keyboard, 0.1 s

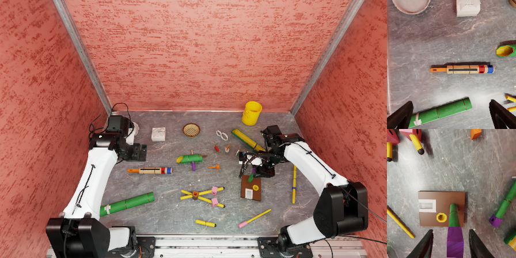R 278 761 385, -25 97 4, 19 1 98, 41. L -244 678 413, 0 92 39, 100 0 0, 94. Camera 883, 1 77 63, 100 -1 0

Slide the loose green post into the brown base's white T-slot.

R> x19
